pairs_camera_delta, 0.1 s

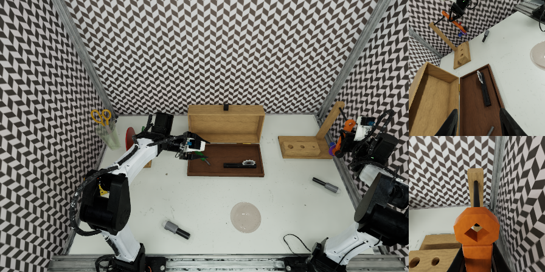R 570 -15 872, 5 -58 81, 100 3 -4, 26. L 5 51 813, 93 19 32, -15 98 -16, 49. Camera 879, -2 -63 -77

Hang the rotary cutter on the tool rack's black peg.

R: position x=+0 y=-1 z=+3 rotation rx=+0.1 ry=+0.1 rz=-0.1 grip=-26 | L: position x=+0 y=+0 z=+0 rotation rx=-0.1 ry=+0.0 rz=+0.0 grip=+1
